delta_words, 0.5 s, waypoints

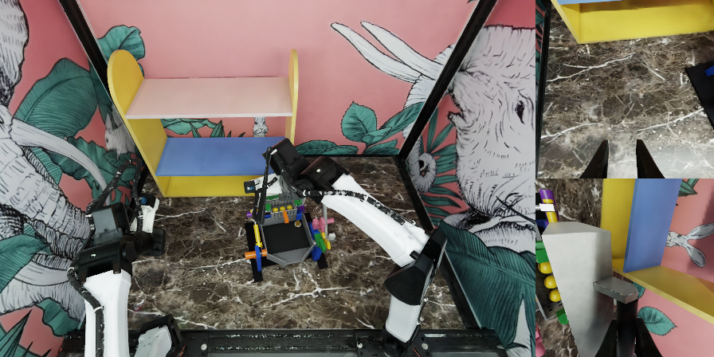R 42 585 485, -13 72 68, -14 -69 71, 15. L -301 655 348, 6 77 64, 100 0 -10, 23. Camera 878, 0 77 64, 100 0 0

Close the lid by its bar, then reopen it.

R left 2 up 1 away 12 tipnear 2 tipright 1 close 15 L right 0 tipaway 0 open 1
